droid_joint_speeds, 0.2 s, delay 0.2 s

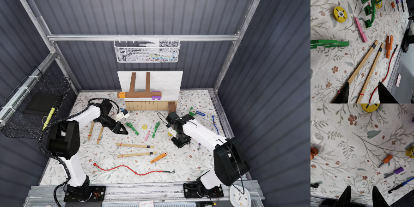R joints 28 86 59 -64 9 -7, 226 -215 91, 6 -15 -99, 58 -80 16, 30. L joints -11 109 77 -61 46 32, 305 122 99, -18 -69 -70, -60 -49 63, 40. Camera -131 -53 891, 64 -2 -77, -2 -100 0

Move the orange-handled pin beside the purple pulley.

[-0.62, -0.02, -0.12, 0.29, -0.17, 0.40, 0.67, 0.00, 0.00, 0.00, 0.00, 0.00, 0.00, 0.55]
